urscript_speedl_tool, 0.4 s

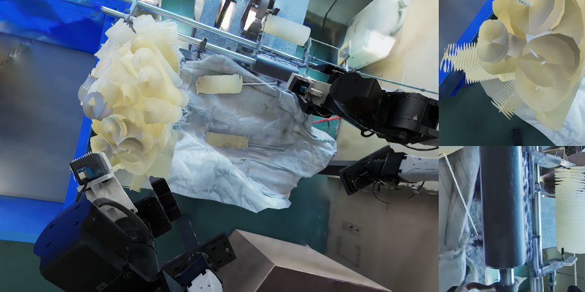R 339 576 191, -26 77 58, 25 -53 81, 68. L -61 449 -59, -18 90 40, 90 -1 43, 95. Camera 754, 20 98 5, 98 -20 0

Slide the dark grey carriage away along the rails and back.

speedl(in_tool([0.016, -0.015, 0.012, -0.02, 0.02, -0.08]), a=5) # right
rq_move(73) # right
speedl(in_tool([0.000, 0.000, 0.000, 0.00, 0.00, 0.00]), a=5) # left
rq_move(0) # left
